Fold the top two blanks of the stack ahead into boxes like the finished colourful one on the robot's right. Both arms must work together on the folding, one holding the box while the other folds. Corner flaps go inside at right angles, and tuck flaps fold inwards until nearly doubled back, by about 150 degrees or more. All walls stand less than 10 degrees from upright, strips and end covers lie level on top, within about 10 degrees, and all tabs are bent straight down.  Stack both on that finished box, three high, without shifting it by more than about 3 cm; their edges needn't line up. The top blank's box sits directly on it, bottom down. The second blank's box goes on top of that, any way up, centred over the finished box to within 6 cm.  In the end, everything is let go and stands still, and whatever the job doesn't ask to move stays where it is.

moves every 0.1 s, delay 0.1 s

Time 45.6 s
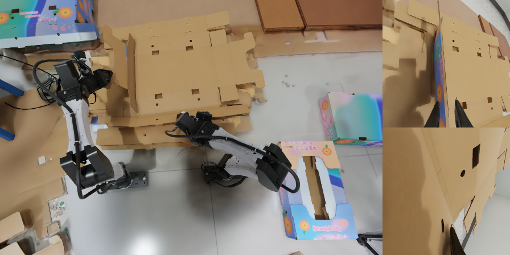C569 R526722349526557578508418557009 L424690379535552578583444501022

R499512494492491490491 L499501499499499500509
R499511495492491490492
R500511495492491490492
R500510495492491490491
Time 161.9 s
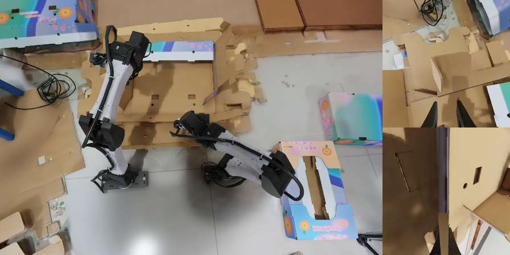C569 R519726346504570571499429570003 L433685375443575535522473594021

L500495471500528511500
L498504471496530514500
L501509473493532516494
L502511474492533517494
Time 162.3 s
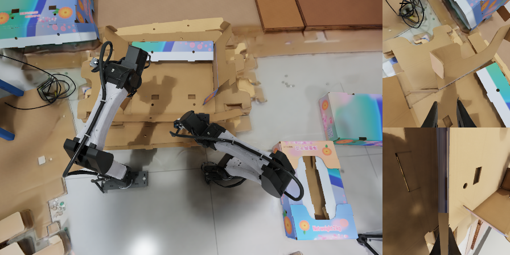C569 R519726346504570571499429570003 L435683368451567555546467582020

L504511475493534517495
L505512475493535516500
L506515475493536516500
L506517475493536515500
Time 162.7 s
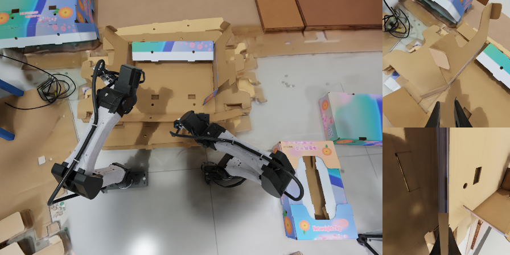C569 R519726346504570571499429570003 L435685362460561568573476564015

L505521475493536515494
L504524476493537515494
L495534476494536514495
L490543476495536512500
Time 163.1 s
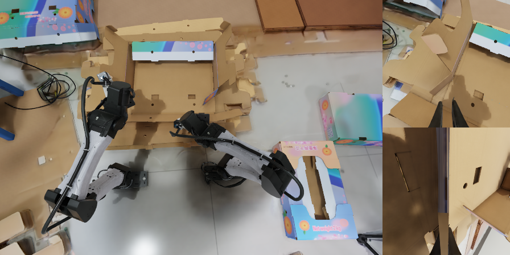C569 R519726346504570571499429570003 L435689354476559577592488538009

L483554476495534510492
L481559478496533507494
L496543486497528504500
L514522495499525502500
